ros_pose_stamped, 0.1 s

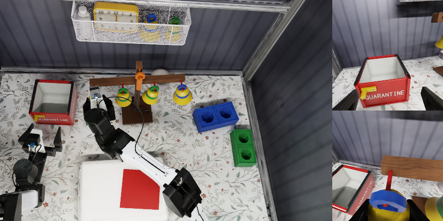R 501 107 228, 92 22 -33, 23 -97 -1, 53. L 415 289 159, 99 -13 0, -13 -99 -7, 92. Camera 2 -2 1205, 42 -13 -90, -6 -99 12
right_pose: {position: {x: 0.5010, y: 0.1067, z: 0.2276}, orientation: {x: -0.812, y: -0.091, z: -0.573, w: 0.068}}
right_gripper: {position: 0.0526}
left_pose: {position: {x: 0.4150, y: 0.2890, z: 0.1586}, orientation: {x: 0.705, y: -0.073, z: 0.705, w: 0.022}}
left_gripper: {position: 0.0919}

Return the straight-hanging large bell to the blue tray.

right_pose: {position: {x: 0.4882, y: 0.1098, z: 0.2317}, orientation: {x: -0.811, y: -0.096, z: -0.572, w: 0.073}}
right_gripper: {position: 0.0112}
left_pose: {position: {x: 0.4150, y: 0.2888, z: 0.1589}, orientation: {x: 0.704, y: -0.074, z: 0.706, w: 0.022}}
left_gripper: {position: 0.0920}
